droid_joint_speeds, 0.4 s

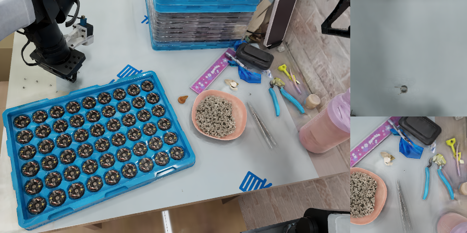R joints -14 77 99 -83 -7 -11, 280 -356 326, 50 0 -87, -1 -100 -1, 95. L joints -21 147 130 -70 2 16, 470 121 21, 4 -4 -100, -62 -79 0, 14. Camera 56 -9 553, 44 -19 -88, -20 -97 11

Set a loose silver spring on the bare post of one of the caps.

[0.00, 0.00, 0.00, 0.00, 0.00, 0.00, 0.00, 0.00, -0.02, -0.04, 0.02, 0.00, 0.00, 0.85]
